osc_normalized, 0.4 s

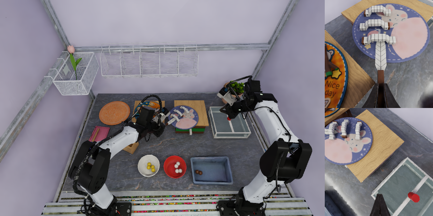R 418 -265 225, 45 44 -78, 70 -72 0, 0. L 384 45 142, 49 -57 -66, -75 -66 1, 9. Camera -113 52 887, 64 0 -77, -2 -100 -1

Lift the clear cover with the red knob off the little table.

[0.000, 0.000, 0.000, 0.000, 0.000, 0.000, 1.00, -0.094, 0.119, 0.033, 0.000, 0.000, 0.000, 1.00]
